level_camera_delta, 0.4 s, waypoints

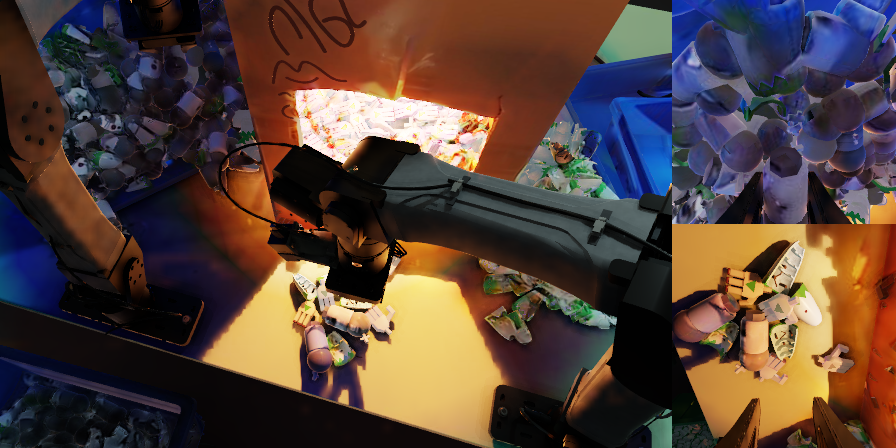R 32 617 213, 2 100 -1, 27 0 96, 39. L -249 558 564, -15 95 28, 97 8 22, 31. Camera 717, 0 90 43, 100 0 0

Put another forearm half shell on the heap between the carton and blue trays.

R471503512507521507499 L500500500500500500495
